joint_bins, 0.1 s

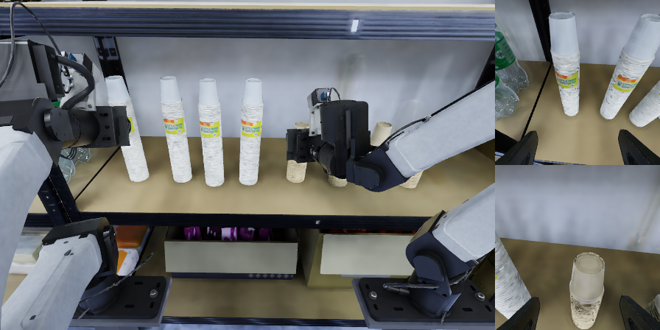R joints 43 70 18 38 32 7, 309 -106 156, 96 16 -21, 17 -99 1, 78. L joints 18 18 32 -37 13 5, 213 300 221, 92 7 -39, 8 -100 0, 78. Camera -252 26 430, 84 0 -53, 1 -100 1

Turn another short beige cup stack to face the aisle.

128 128 128 128 128 128 215 128 128 128 128 128 128 217
